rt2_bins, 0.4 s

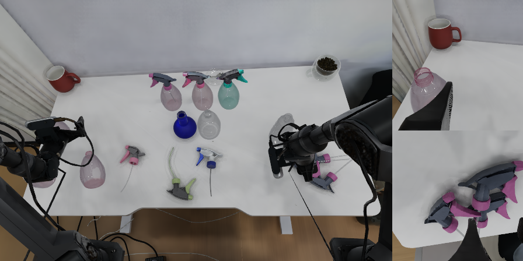R 287 -270 88, 19 -41 -90, 98 7 17, 48. L 421 510 153, 91 14 -40, 16 -99 1, 99. Camera 2 -1 850, 47 9 -88, 0 -100 -10

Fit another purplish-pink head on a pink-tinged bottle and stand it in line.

0 128 128 127 128 127 128 135 122 161 127 130 128 151 0
